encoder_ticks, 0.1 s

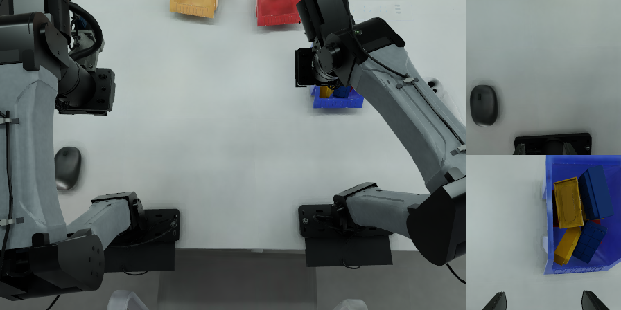R joints 21 74 62 -58 14 19, 280 -167 466, 40 -11 -91, -5 -99 10, 59. L joints 6 68 77 -90 2 9, 190 243 532, 17 -1 -99, -6 -100 0, 29. Camera -82 17 1105, 29 -1 -96, -3 -100 0
2284,2895,2757,1394,2209,2269,59,2111,2818,2925,1024,2066,2150,29

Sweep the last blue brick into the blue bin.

2295,2882,2767,1377,2222,2275,60,2111,2818,2925,1024,2066,2150,30
